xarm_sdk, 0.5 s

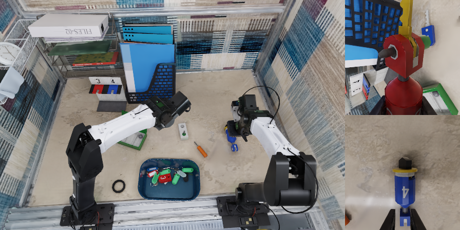R 289 -318 91, 34 0 -94, 4 -100 1, 22. L 354 15 173, 67 18 -72, -66 -31 -69, 41. Camera -148 -19 889, 56 -3 -83, -6 -100 0
right.set_servo_cartesian([288.5, -318.2, 91.2, 179.4, -20.0, 2.4])
right.set_gripper_position(197)
left.set_servo_cartesian([353.9, 15.1, 173.3, -136.5, -5.1, -69.9])
left.set_gripper_position(376)

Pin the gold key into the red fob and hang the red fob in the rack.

right.set_servo_cartesian([288.7, -318.2, 91.5, 179.4, -20.1, 2.4])
right.set_gripper_position(204)
left.set_servo_cartesian([394.9, 114.8, 202.7, -136.9, -35.8, -73.6])
left.set_gripper_position(0)
